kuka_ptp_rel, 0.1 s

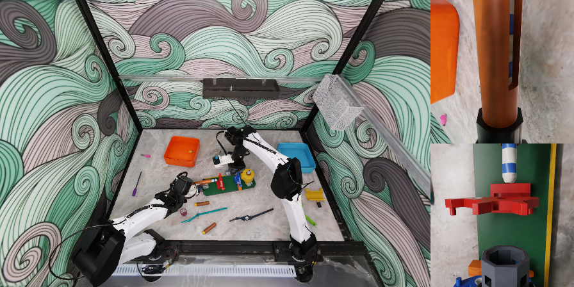R joints 34 131 125 -88 -17 -67, 331 -29 123, -20 21 -96, 97 19 -16, 29. L joints -31 66 25 -14 -28 55, 268 230 69, 69 12 -71, -69 -15 -70, 26. Camera -135 54 887, 65 0 -76, 1 -100 1

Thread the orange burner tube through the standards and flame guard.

R: PTP_REL {A1 0.05, A2 0.06, A3 -0.57, A4 0.38, A5 -0.05, A6 -0.08}
R: GRIP(0.0)
L: PTP_REL {A1 -0.12, A2 0.05, A3 0.03, A4 -0.04, A5 -0.06, A6 -0.11}
L: GRIP(0.0)
